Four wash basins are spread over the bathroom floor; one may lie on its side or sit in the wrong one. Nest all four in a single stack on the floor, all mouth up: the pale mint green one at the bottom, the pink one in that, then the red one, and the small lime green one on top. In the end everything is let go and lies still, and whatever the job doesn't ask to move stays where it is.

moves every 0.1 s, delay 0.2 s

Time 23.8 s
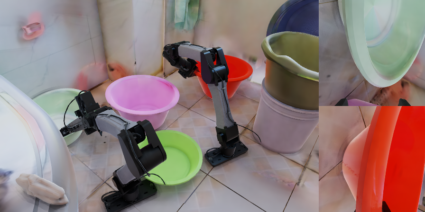C540 R548679534568558545554419523019 L419679440455565562456424547058

L504512501499491489500
L507512501500492489500
L508513502500493489500
L508513503500493489500
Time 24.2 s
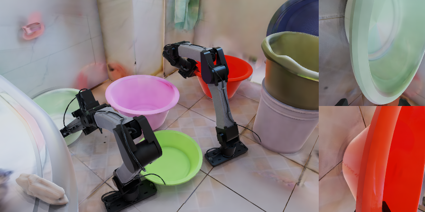C540 R548679534568558545554419523019 L415680439448567553451425545058

L509512503501495489500
L511511503502497489500
L513509504502499489500
L514509505503500489500
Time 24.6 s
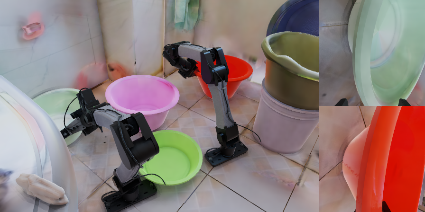C540 R548679534568558545554419523019 L413681439444568548448426543058

L515509505503501489500
L516509505503501489500
L515509505502502489500
L514508504502502491500
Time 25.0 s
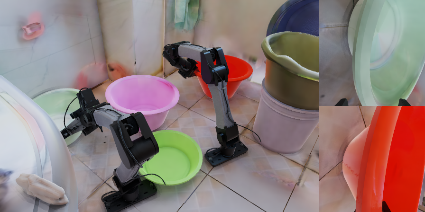C540 R548679534567558545554419523019 L413681439444568548447426542058

L510507503501502493500
L507505501500502496500
L504503500
L502501500
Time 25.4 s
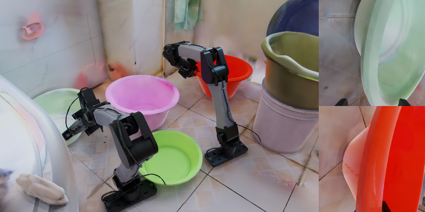C540 R548679534567558545554419523019 L416683440450571550442430541058

hold
hold
hold
hold
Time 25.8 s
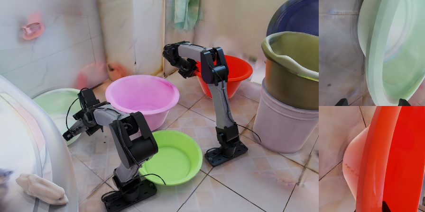C540 R548679534567558545554419523019 L417684440451572550441431542058

L489510504500498500500
L479520508500497501500
L475522510501497501500
L470521514504497503500
L468521515505497504500
L473519514504499504500
